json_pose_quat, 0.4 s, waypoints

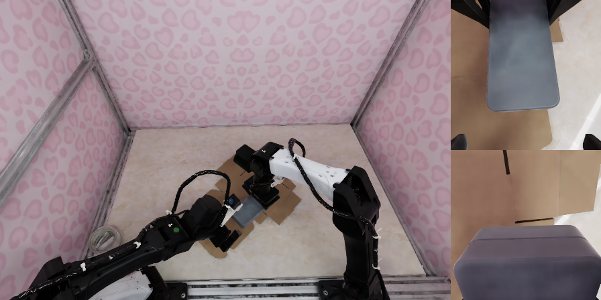R 276 -39 101, -2 -1 -100, -78 -63 2, 69. L 184 70 128, 42 -55 -72, -80 -60 0, 93. Camera -131 72 866, 64 1 -76, -1 -100 -2
{"right": {"position": [0.276, -0.039, 0.101], "rotation": [0.009, 0.903, -0.430, -0.005], "gripper": 0.069}, "left": {"position": [0.184, 0.070, 0.128], "rotation": [0.166, 0.829, -0.415, 0.335], "gripper": 0.093}}

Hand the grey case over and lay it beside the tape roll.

{"right": {"position": [0.276, -0.039, 0.102], "gripper": 0.028}, "left": {"position": [0.196, 0.061, 0.147], "rotation": [0.181, 0.819, -0.391, 0.379], "gripper": 0.094}}
